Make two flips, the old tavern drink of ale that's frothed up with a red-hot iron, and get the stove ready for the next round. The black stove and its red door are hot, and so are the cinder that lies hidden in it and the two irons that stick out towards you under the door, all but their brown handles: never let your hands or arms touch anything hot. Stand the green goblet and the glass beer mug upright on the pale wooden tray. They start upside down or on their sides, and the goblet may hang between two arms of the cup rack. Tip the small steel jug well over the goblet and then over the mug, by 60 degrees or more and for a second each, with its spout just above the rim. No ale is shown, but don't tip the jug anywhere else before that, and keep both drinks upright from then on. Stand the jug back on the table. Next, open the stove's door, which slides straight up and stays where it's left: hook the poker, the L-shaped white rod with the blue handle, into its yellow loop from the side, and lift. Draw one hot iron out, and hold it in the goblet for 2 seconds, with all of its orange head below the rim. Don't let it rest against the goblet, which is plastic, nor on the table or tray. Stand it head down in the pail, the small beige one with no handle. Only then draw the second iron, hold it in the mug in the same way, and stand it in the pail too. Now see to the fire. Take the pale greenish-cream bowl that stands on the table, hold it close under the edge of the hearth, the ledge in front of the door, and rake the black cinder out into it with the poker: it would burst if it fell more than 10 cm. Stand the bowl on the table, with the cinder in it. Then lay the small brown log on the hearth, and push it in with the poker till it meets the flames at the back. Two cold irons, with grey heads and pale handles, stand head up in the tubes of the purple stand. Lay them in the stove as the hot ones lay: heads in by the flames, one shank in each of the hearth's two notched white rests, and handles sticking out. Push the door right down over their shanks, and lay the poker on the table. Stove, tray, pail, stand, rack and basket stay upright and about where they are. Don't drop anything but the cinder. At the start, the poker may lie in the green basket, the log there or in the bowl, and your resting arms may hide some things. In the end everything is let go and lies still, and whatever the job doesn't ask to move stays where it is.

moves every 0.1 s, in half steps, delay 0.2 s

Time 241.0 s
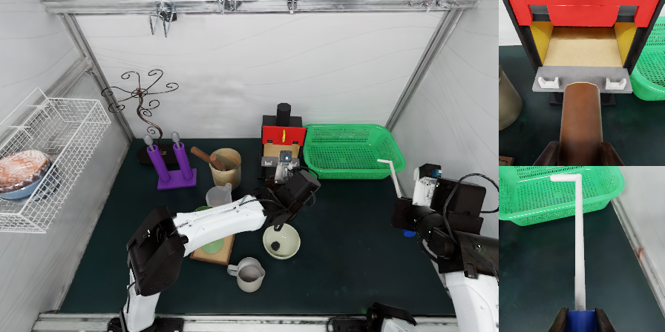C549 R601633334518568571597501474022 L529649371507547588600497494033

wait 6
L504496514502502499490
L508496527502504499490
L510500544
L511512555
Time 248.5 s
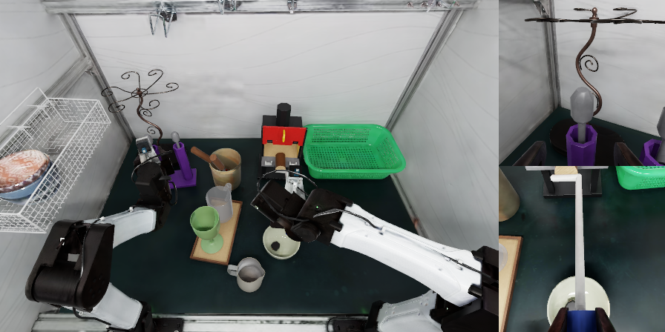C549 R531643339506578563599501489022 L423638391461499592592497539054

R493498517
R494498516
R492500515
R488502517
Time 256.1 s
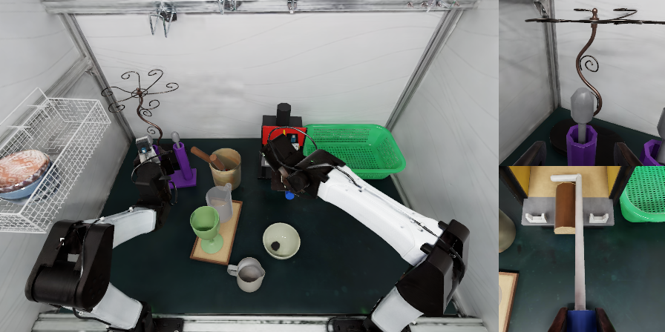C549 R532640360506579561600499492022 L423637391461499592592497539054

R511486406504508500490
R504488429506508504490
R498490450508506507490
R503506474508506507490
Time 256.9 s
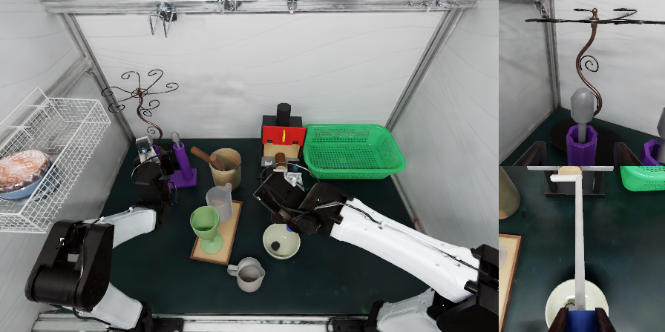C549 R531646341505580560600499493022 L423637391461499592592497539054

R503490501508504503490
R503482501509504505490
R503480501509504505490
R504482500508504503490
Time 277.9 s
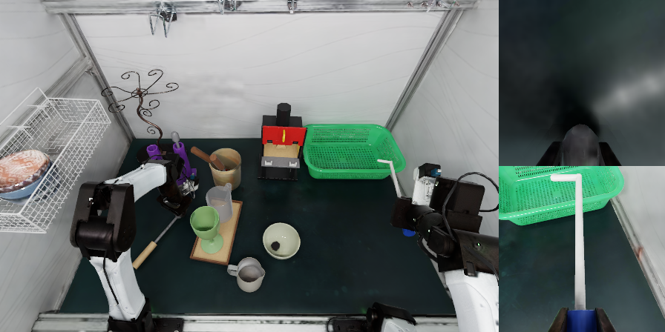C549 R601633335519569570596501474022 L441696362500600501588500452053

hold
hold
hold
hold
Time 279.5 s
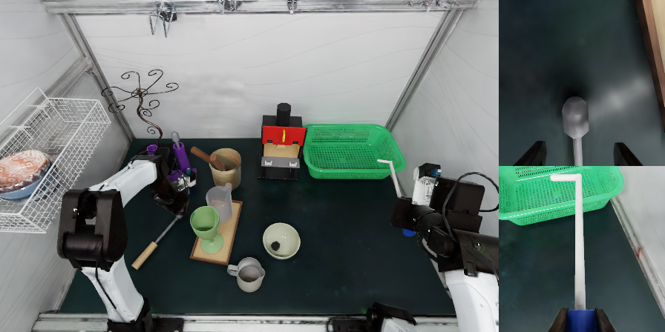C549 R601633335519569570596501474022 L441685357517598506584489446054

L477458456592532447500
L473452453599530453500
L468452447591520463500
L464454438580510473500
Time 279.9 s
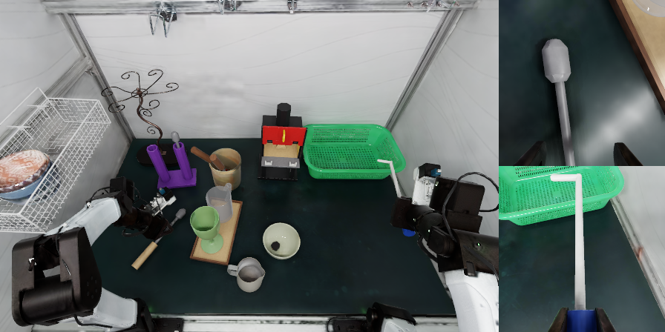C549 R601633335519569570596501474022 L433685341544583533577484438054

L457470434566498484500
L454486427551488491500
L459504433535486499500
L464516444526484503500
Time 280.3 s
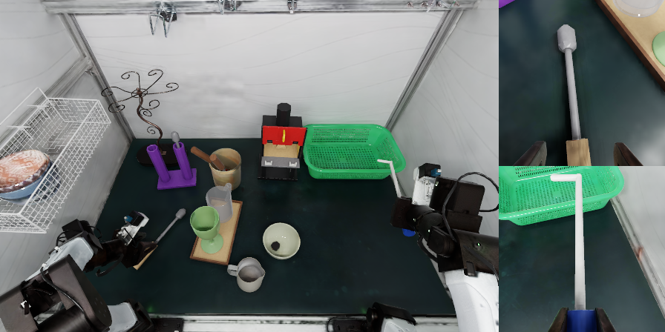C549 R601633335519569570596501474022 L422684329548564560581493442054

L485514467517492503500
L499510483510494498500
L504498498509500500500
L502492504509500500500
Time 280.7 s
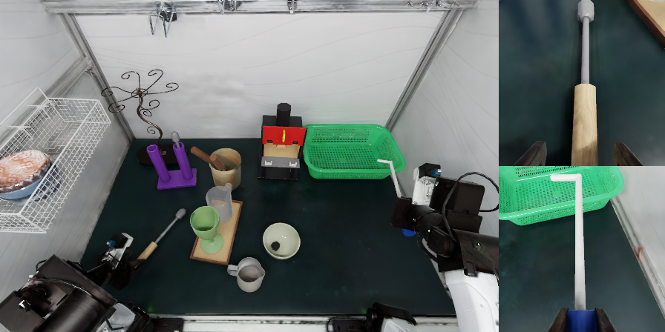C549 R601633335519569570596501474022 L418688321542561568587496450054

L501490506509500500500
L501488506508500498500
L503488505508500498500
L502488504508500498500
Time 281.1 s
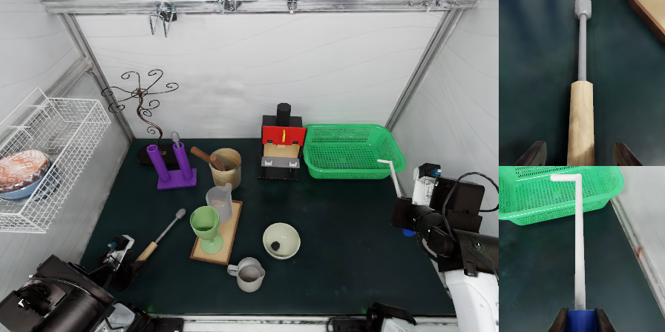C549 R601633335519569570596501474022 L418689321541561568587497450054

L502490504506500499500
L501492502
L503494501
hold
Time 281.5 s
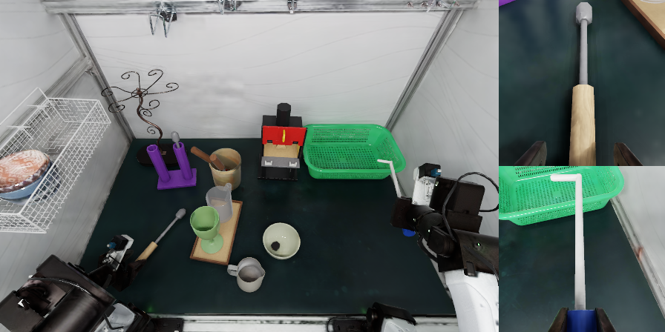C549 R601633335519569570596501474022 L418688321542558570587498450054

hold
hold
hold
hold
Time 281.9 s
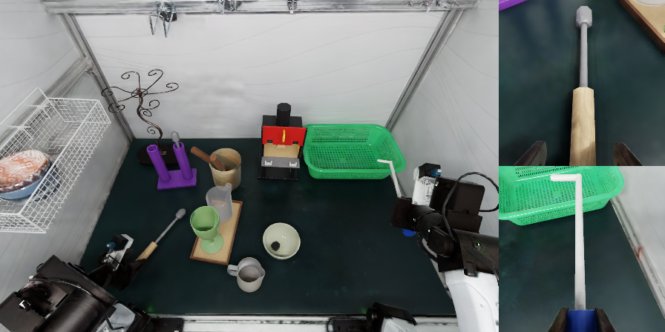C549 R601633335519569570596501474022 L418687321542558570587499450054

hold
hold
L499506512500496500500
L500512522499492498500
L503520530498492501500
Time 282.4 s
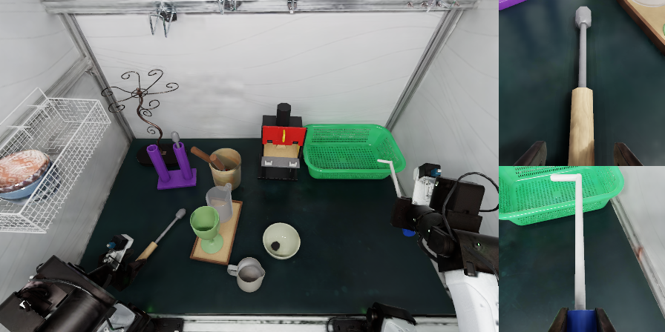C549 R601633335519569570596501474022 L418687321542558570587498450054

L504524536499494503500
L504524536500496504500
L503524534500496504500
L495518527501496506500
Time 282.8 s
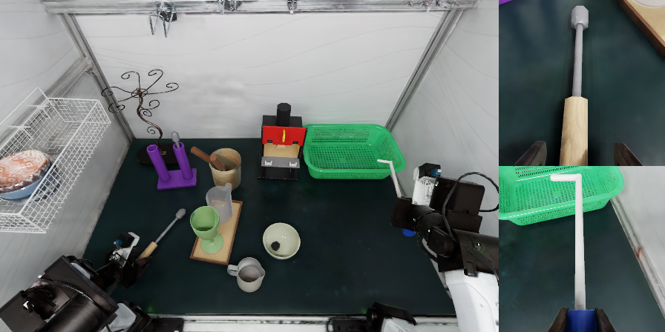C549 R601633335519569570596501474022 L422690325543557570586496450054

L491516522501494506500
L487514519499494507500
L491516518498496505500
L491512513498496505500
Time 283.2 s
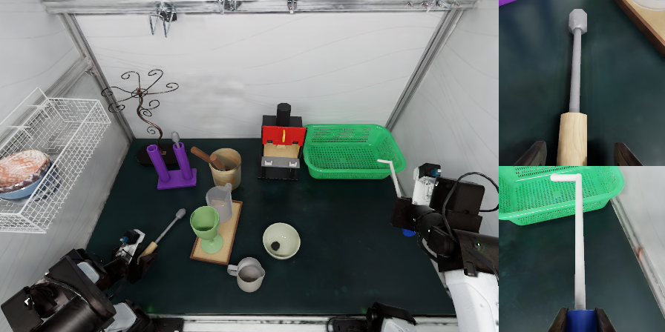C549 R601633335519569570596501474022 L424692328543557570587497450054

L492510511
L491508509
L490508507498498505500
L489508505499498507500
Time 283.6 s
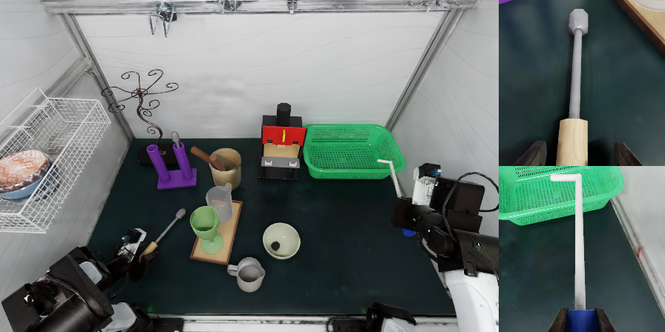C549 R601633335519569570596501474022 L424692329543557570587496450054

L489508505499498507500
L489508505498498505500
L493508503
L496506502
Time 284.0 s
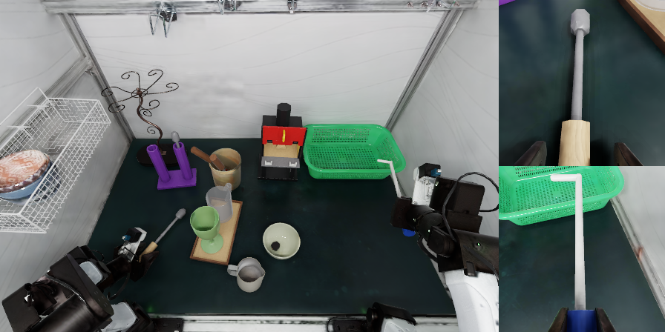C549 R601633335519569570596501474022 L424693329542557571587497451054

hold
hold
hold
hold
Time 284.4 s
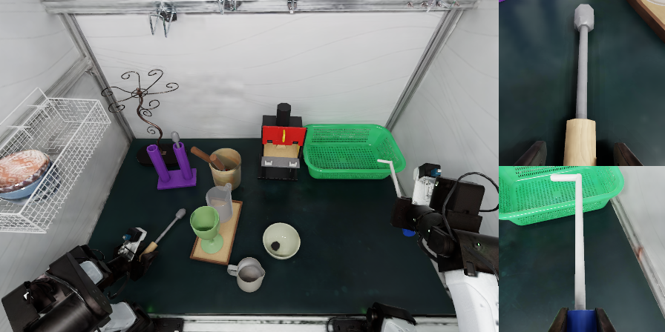C549 R601633335519569570596501474022 L423693330541558570587498451054

hold
L502500499500502500460
L502500499500500500460
L502500499500500500465
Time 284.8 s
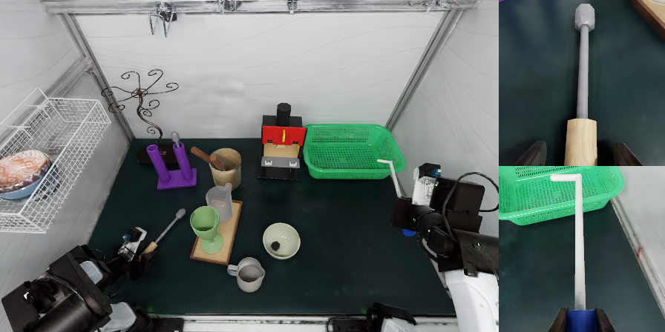C549 R601633335519569570596501474022 L423693330541558570587498451035

L502500499500500500479
L502500499500500500480
L502500499500500500480
L505488496498500496490
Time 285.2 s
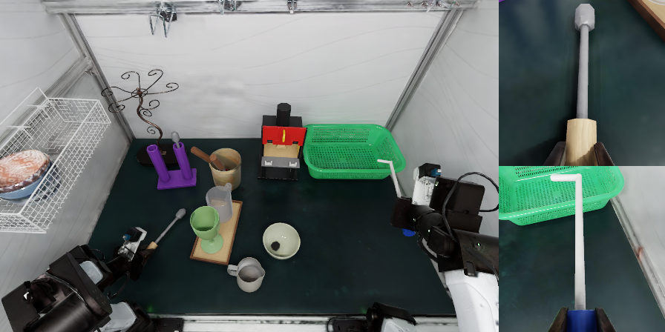C549 R601633335519569570596501474022 L423693330541558570587498451022

L507476492496500495490
L506456495
L502440499
L494434505498498496490
L493440503494494496490
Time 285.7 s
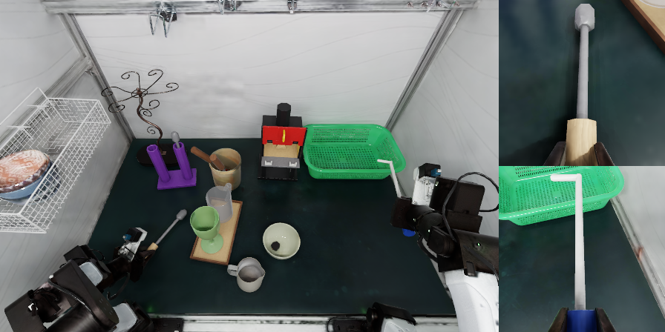C549 R601633335519569570596501474022 L424688328541560569587497451022

L504450500480486501490
L519454498469480506490
L529442501470474516490
L529434504474468524490
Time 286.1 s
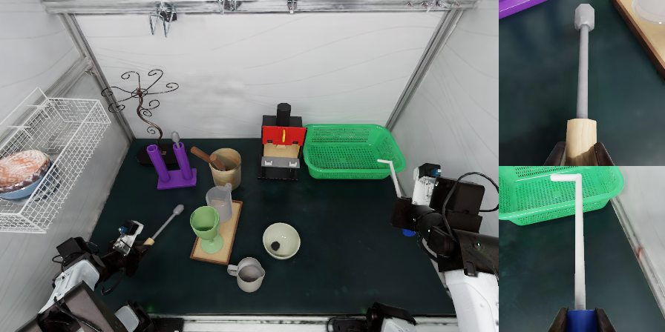C549 R601633335519569570596501474022 L426682329538565566588496453022

L520420504481462529490
L508412503484456532490
L497404504488452535490
L490398502491450537490
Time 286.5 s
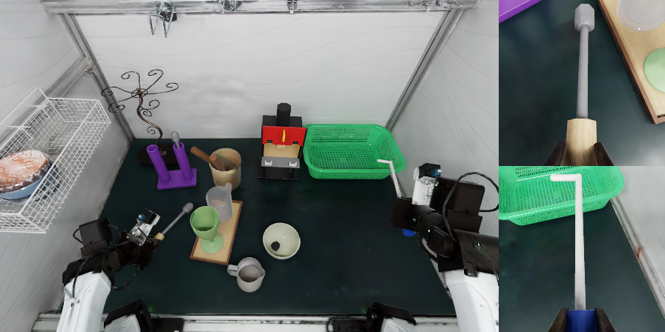C549 R601633335519569570596501474022 L436671329524575561590506457022

L486396498498452538490
L483392497505452539490
L488392494513458541490
L494388496517464541490
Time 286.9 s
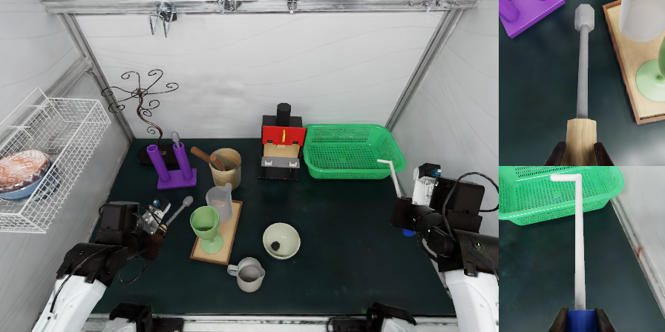C549 R601633335519569570596501474022 L442657328505581559591520465022

L508386498522476542490
L520384499525486543490
L549392501523500540490
L572402503522508536490
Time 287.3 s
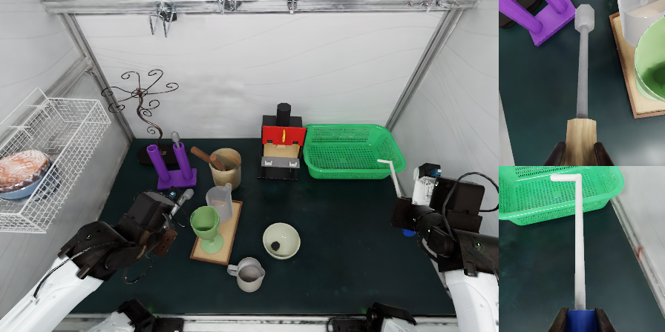C549 R601633335519569570596501474022 L450643326490578562586538465022

L596424510523506520490
L610444516523502507490
L620470520523492489490
L634484525525486473490
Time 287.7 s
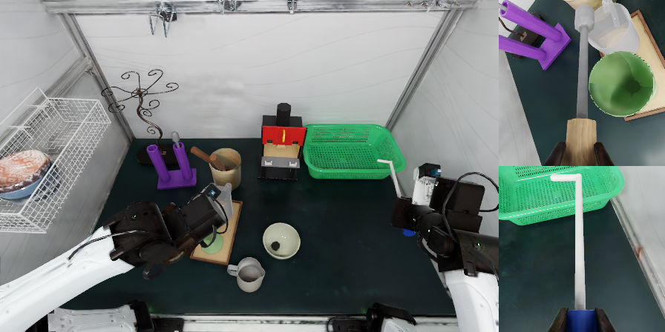C549 R601633335519569570596501474022 L470636325487575565574551456022

L639500531525476459490
L645506540526470448490
L646504546529464440490
L647500548531462434490
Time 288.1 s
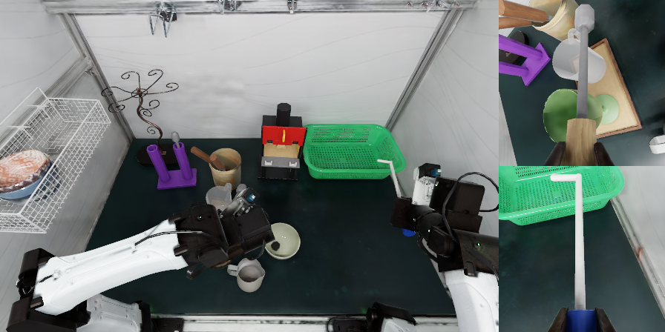C549 R601633335519569570596501474022 L492640326492574567580545460022

L647496548534460431490
L647494548534460431490
L638490547533462435490
L628488545532464441490
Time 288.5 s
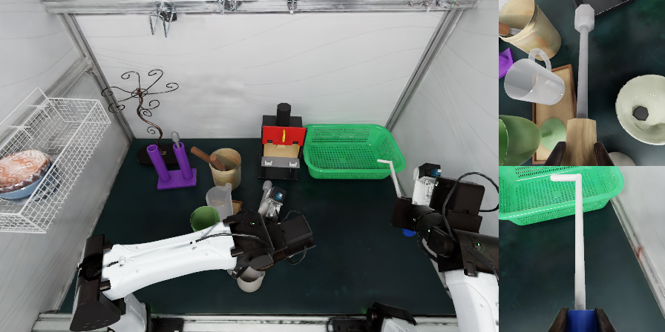C549 R601633335519569570596501474022 L515647330500570571594525476022

L603486549528468451490
L582482552525472459490
L547478548522480472490
L525476543518486482490
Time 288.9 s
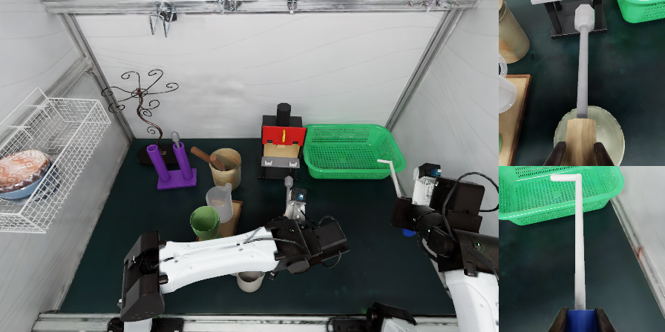C549 R601633335519569570596501474022 L533651334505565576599504489022

L509472533517490490490
L504470531517490494490
L501472530515490495490
L501472530515490495490
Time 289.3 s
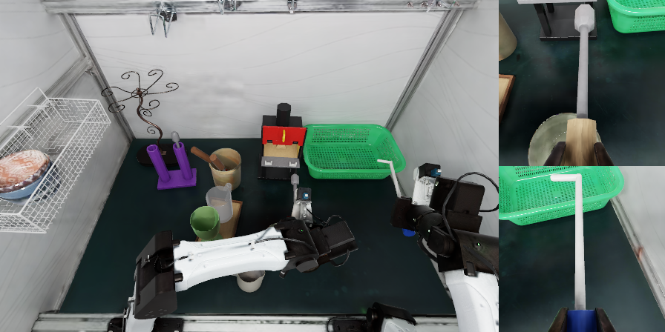C549 R601633335519569570596501474022 L536651335507564577600499491022

L499472529515490495490
L499472529516490497490
L497474526514492498490
L497482517511494499490
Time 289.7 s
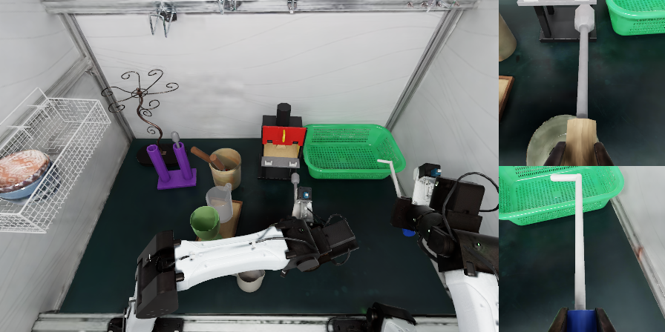C549 R601633335519569570596501474022 L537650337507562578600498493022

L497490508506496499490
L499496503
hold
hold
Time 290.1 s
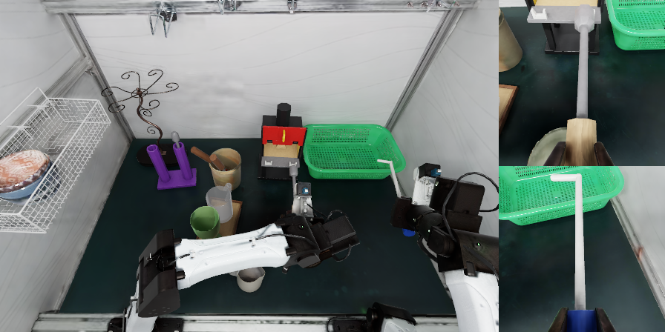C549 R601633335519569570596501474022 L536647339505558581600498496022

hold
hold
L502504510498504501490
L506508522498508501490
L506506537498508501490
